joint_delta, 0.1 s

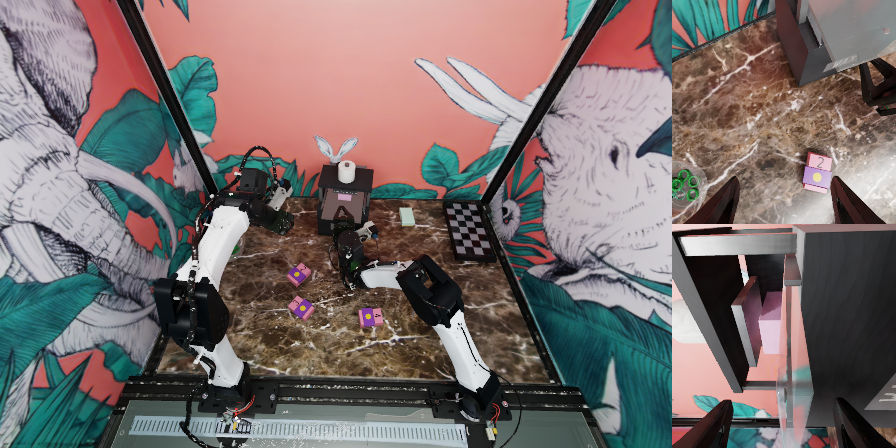R joints 44 134 83 51 36 92, 513 43 155, 99 11 1, 1 1 -100, 70. L joints -6 99 96 -54 11 17, 431 224 218, 50 -26 -83, -45 -89 0, 69. Camera -115 53 863, 64 1 -77, 2 -100 1

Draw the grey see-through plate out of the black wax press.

R501497493493502495501 L500500500500500500501
